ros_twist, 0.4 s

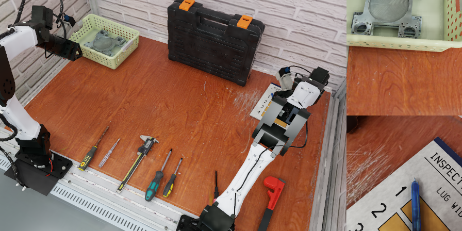R 576 -370 42, 48 41 -78, 64 -77 -2, 33. L 378 413 154, 61 -1 -79, -1 -100 0, 65. Camera -236 -295 882, 55 25 -80, 42 -91 0

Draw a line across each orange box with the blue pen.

right_twist: {linear: {x: -0.124, y: 0.030, z: 0.073}, angular: {x: 0.01, y: 0.00, z: -0.27}}
right_gripper: {position: 0.034}
left_twist: {linear: {x: 0.000, y: 0.000, z: 0.000}, angular: {x: 0.00, y: 0.00, z: 0.00}}
left_gripper: {position: 0.065}
